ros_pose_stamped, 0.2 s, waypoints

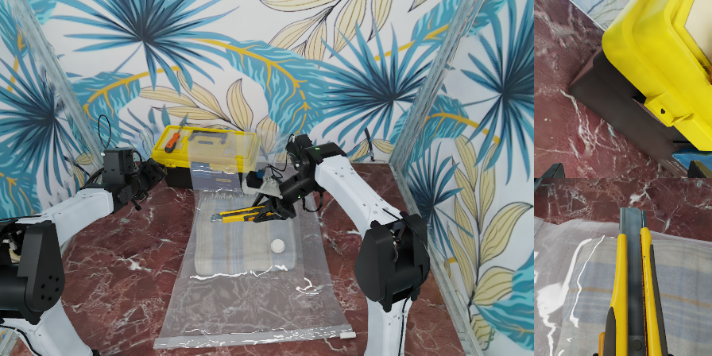R 350 -40 210, -14 76 -63, 98 18 -1, 35. L 527 279 156, 81 -11 -58, 33 -73 60, 72. Camera -79 -59 798, 68 -1 -73, 0 -100 1
right_pose: {position: {x: 0.3501, y: -0.0400, z: 0.2104}, orientation: {x: -0.580, y: -0.693, z: -0.272, w: 0.331}}
right_gripper: {position: 0.0353}
left_pose: {position: {x: 0.5274, y: 0.2786, z: 0.1557}, orientation: {x: 0.836, y: 0.300, z: 0.408, w: 0.211}}
left_gripper: {position: 0.0718}

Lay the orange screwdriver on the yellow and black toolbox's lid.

right_pose: {position: {x: 0.3501, y: -0.0400, z: 0.2104}, orientation: {x: -0.579, y: -0.693, z: -0.273, w: 0.331}}
right_gripper: {position: 0.0000}
left_pose: {position: {x: 0.5387, y: 0.2832, z: 0.1850}, orientation: {x: 0.756, y: 0.364, z: 0.451, w: 0.302}}
left_gripper: {position: 0.0751}
